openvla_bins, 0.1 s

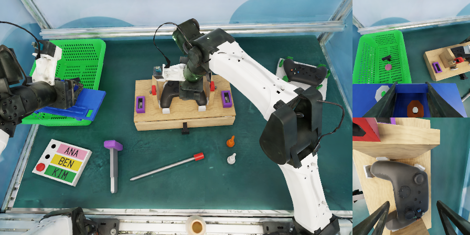R 30 -110 724, -20 21 96, 2 -98 22, 90. L -283 -85 583, 19 -33 93, 98 16 -14, 52. Camera 708, -5 -47 -88

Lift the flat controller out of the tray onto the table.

128 129 130 128 128 128 255 128 128 128 128 128 128 129
